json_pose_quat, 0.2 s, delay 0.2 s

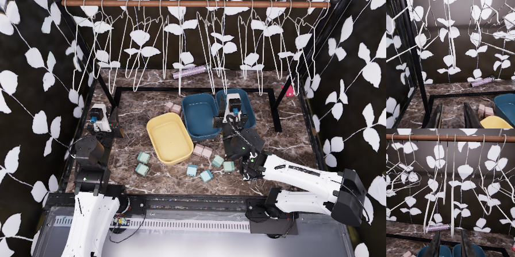R 269 -87 385, 98 11 16, 10 -99 2, 25. L 251 298 328, 100 -1 3, -1 -100 -5, 26. Camera -170 9 961, 49 1 -87, 3 -100 0
{"right": {"position": [0.269, -0.087, 0.385], "rotation": [0.032, -0.647, -0.043, -0.760], "gripper": 0.025}, "left": {"position": [0.251, 0.298, 0.328], "rotation": [0.013, -0.697, 0.019, -0.716], "gripper": 0.026}}

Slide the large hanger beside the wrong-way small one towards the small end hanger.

{"right": {"position": [0.307, -0.082, 0.393], "rotation": [0.032, -0.641, -0.033, -0.766]}, "left": {"position": [0.244, 0.308, 0.341], "rotation": [0.002, -0.691, -0.003, -0.723]}}
